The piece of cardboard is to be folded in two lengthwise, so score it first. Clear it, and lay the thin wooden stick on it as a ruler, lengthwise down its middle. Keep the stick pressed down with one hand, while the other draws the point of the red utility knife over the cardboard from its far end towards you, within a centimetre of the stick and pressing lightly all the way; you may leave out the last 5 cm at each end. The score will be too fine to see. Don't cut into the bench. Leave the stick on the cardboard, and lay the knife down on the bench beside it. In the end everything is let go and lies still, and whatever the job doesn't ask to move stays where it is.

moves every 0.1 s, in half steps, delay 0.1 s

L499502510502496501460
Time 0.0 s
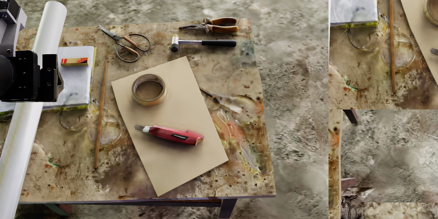C559 R574606321503587549600499496092 L436608326503589545600498498092

L497502518504490501460
L508516539506486502468
L522530559506484502487
L538544566502490501493
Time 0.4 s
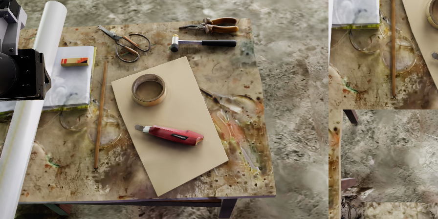C559 R574606321503587549600499496092 L437609328501589546600498501044

L542550567500492500500
L544550561498494499500
L533536548500494500500
L533536546500494500500
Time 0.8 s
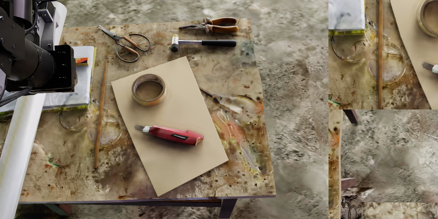C559 R574606321503587549600499496092 L445618336501591542600498501040

L538542545498496501500
L547554550496498501500
L539546541
L537548541496498501500
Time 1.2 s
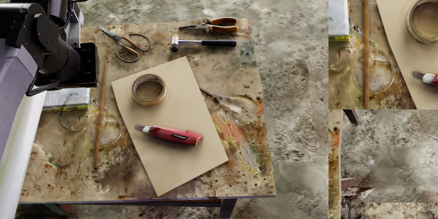C559 R574606321503587549600499496092 L452626342502592539600498501040

L540546544496498501500
L547554548494498500500
L539544539
L537540539496498501500
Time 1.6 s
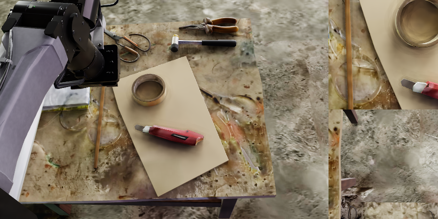C559 R574606321503587549600499496092 L459635347502594533600498500040

L541538542498498501500
L549550548493500502500
L540532544
L540528546499498502500
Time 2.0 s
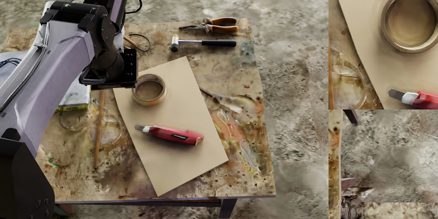C559 R574606321503587549600499496092 L465645351502596526600498499040

L541526548499498502500
L552538555495500503500
L541532542
L538536537495498503500
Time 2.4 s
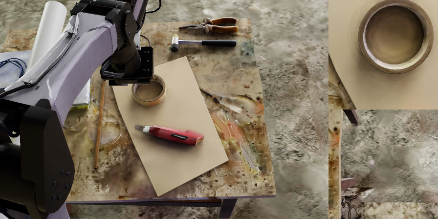C559 R574606321503587549600499496092 L472652357502597522600499498040

L538532537498498501500
L542534544498500501500
L536534536
L529530530
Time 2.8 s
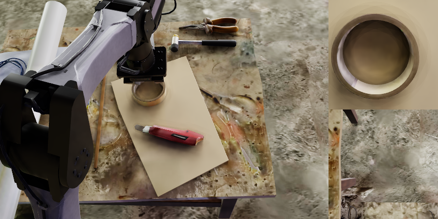C559 R574606321503587549600499496092 L477658362501598519600499498040

L526522528499500502500
L525516529
L522516525
L518516519
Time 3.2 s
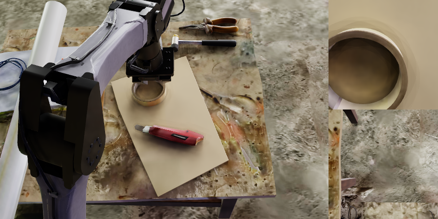C559 R574606321503587549600499496092 L481663366501598518600499497040

L516512517499500502500
L514506518
L512508516
L511512511
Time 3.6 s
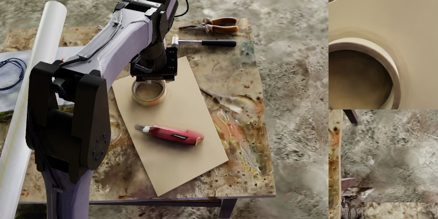C559 R574606321503587549600499496092 L482665367501598517600499497040

L513516512499502504500
L513512512
L512506509
L506500508
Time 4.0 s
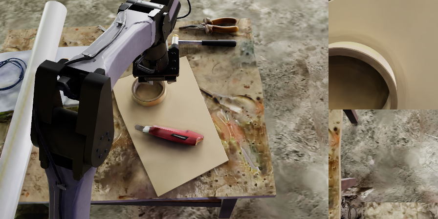C559 R574606321503587549600499496092 L483667368501599516600500496040

L506498508
L504498509
L504498509
L505500505
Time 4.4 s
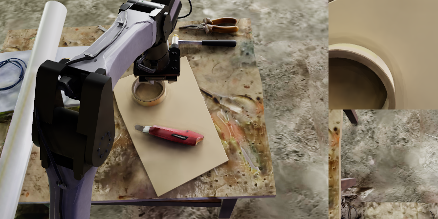C559 R574606321503587549600499496092 L484667369501599517600500496040

L502504499
L499506496
L497502495
L497500497
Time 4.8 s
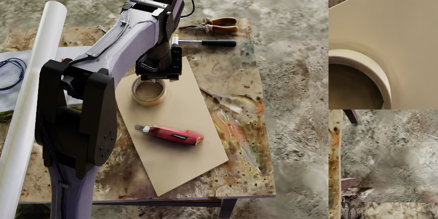C559 R574606321503587549600499496092 L484667369500598518600501496040

L497500497
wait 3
L501502504501500498500
L504506509503498497500
L506518516505498497500
L509528519507500496500
L507544512505500497500
L503558503
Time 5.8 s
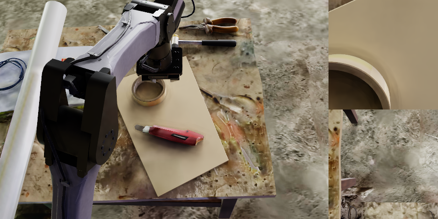C559 R574606321503587549600499496092 L485668371500598519600500496040

L500564494498500499500
L502560494
L502548499498500499500
L503540497
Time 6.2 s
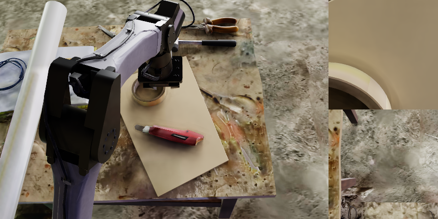C559 R574606321503587549600499496092 L485676370500598517600501497040

L500540485494502500500
L496540476491502502500
L493538471489502503500
L495534472489502503500
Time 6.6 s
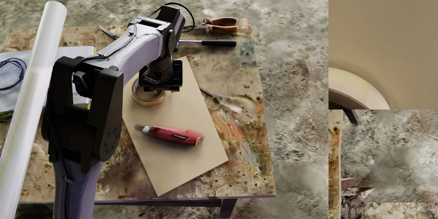C559 R574606321503587549600499496092 L484679369499599516600501497040

L495532474489502501500
L493536471487502503500
L494540469485502502500
L492544467484502504500
L492546467484502504500
L492548467484502504500
L492548467484502504500
L492548467484502504500
L492548467484502504500
L492548467484502504500
L492548467484502504500
L492548467484502504500
L492548467484502504500
L492548467484502504500
L492540475489500503500
L494532482493500504500
L496518491495500503460
L501504498500500500460
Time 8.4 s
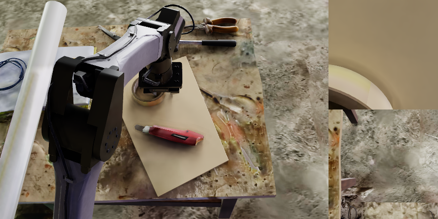C559 R574606321503587549600499496092 L485680368499599515600501496028

R496500507504498499460 L494504498499500502484
R493498513506494500460 L495506497498500501492
R474506526513486499476 L492502492495498503492
R459508537519476499500 L489500487493498502492
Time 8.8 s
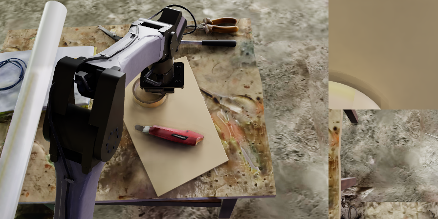C559 R574607321503587548600499497052 L485680368499599516600501496009

R435520536520468501500 L486488482493498504492
R425518532522464502500 L485478479491498504492
R429510527522466502500 L483472477491498504492
R429510527522464504500 L479458486498496501492
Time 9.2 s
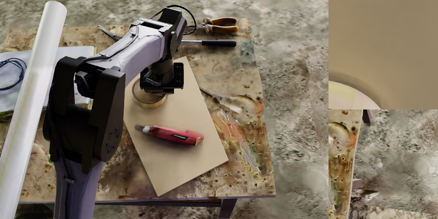C559 R565615325495587550599500511049 L485680367499599514600502496009

R426514528522464504500 L479444501509494498492
R427516524520464503500 L479434509514494495492
R424516523522464504500 L456430495514490495492
R421514525522462504500 L435428481514488495492
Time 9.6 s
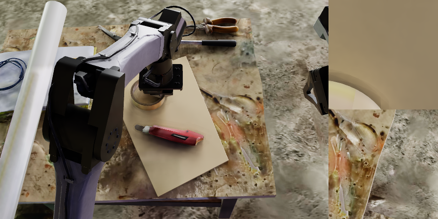C559 R554621327485585550596501527049 L483680366498599512600503497009

R424512523521464506500 L429430477516486496492
R423512525521464506500 L429434479518486494492
R423516525521462506500 L429440479518486494492
R424518523519464507500 L431446478518488494492
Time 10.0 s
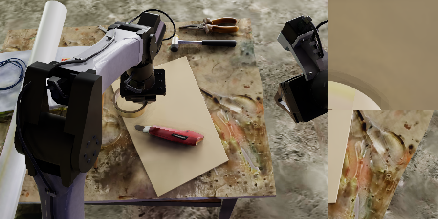C559 R543628329475583550590501543049 L472676358496599510600503504009

R419522524519462507500 L429450477518488494492
R417526526517460507500 L428454477520490495492
R419530526515462506500 L433456478519492497492
R419534524515462506500 L431460478519492497492
